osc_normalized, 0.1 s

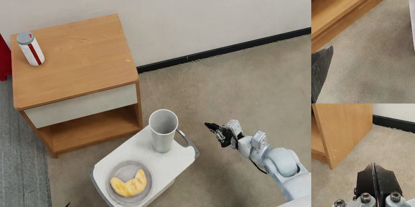R 518 -281 172, 85 40 -35, 44 -90 2, 3. L 388 233 128, 75 -51 -42, -64 -73 -24, 85. Camera 92 77 1134, 51 -18 -84, -34 -94 0

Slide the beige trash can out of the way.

[-0.018, 0.026, -0.082, 0.004, 0.043, 0.059, 0.96, -0.034, -0.049, -0.073, 0.030, 0.032, -0.058, -0.65]
